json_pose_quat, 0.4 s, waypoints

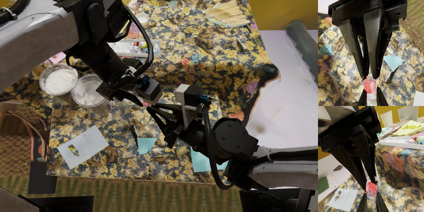R 244 39 140, 60 80 -4, 75 -57 -34, 11. L 263 69 148, -29 -50 -82, -80 59 -8, 11. Camera 71 40 562, 39 -3 -92, -3 -100 2
{"right": {"position": [0.244, 0.039, 0.140], "rotation": [0.412, -0.690, -0.208, -0.557], "gripper": 0.011}, "left": {"position": [0.263, 0.069, 0.148], "rotation": [0.248, 0.417, -0.858, 0.169], "gripper": 0.011}}

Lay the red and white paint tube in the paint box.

{"right": {"rotation": [0.478, -0.707, -0.130, -0.505], "gripper": 0.008}, "left": {"position": [0.266, 0.070, 0.149], "rotation": [0.254, 0.418, -0.855, 0.170], "gripper": 0.009}}
